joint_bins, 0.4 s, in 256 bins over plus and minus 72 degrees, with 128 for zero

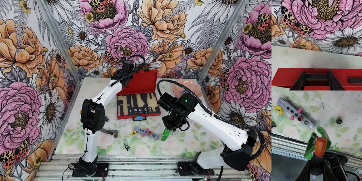R joints 47 82 87 -92 1 29, 162 -140 226, 4 2 -100, 30 -96 -1, 22. L joints -24 122 113 -23 -27 -16, 574 122 259, 88 9 -46, 10 -99 0, 40. Camera -137 54 881, 65 -1 -76, -1 -100 1

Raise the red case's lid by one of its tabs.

128 128 128 128 128 128 29 129 131 130 131 128 129 99
